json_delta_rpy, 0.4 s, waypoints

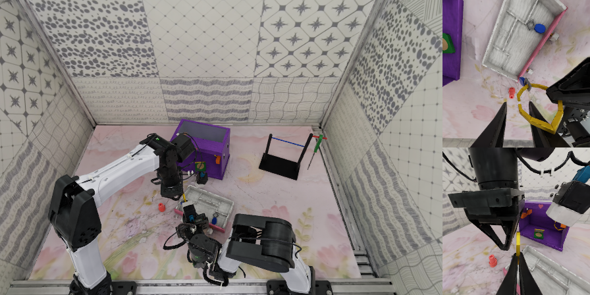R 236 54 142, 94 33 0, 33 -94 -3, 4. L 281 93 143, -2 -4 -100, -99 -12 2, 35. Camera -117 -56 884, 63 -1 -78, -1 -100 1

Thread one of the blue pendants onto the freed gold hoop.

{"right": {"position": {"x": 0.0, "y": 0.1, "z": 0.0}, "rotation": {"roll": -0.1, "pitch": 0.0, "yaw": 0.0}, "grip": 0.00}, "left": {"position": {"x": -4.9, "y": 23.9, "z": 7.5}, "rotation": {"roll": -0.1, "pitch": -0.1, "yaw": -0.1}, "grip": 0.38}}
